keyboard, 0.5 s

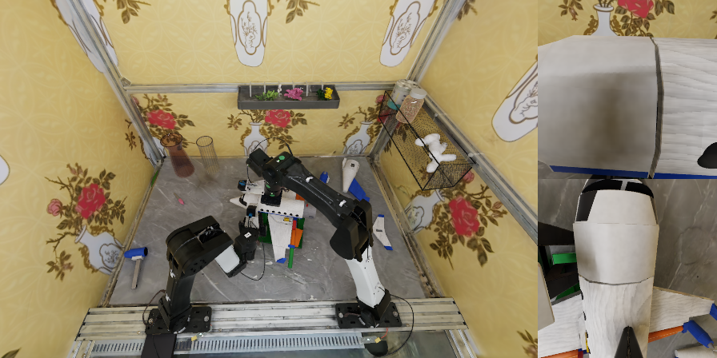R 5 662 462, -7 96 27, 17 -25 95, 0. L -50 756 458, 15 12 98, 99 -2 -15, 26. Camera 849, 0 77 64, 100 0 0

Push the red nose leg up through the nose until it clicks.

R> a1 r23 s1 k1 q1 j1 L> a2 f4 s24 j1 z2
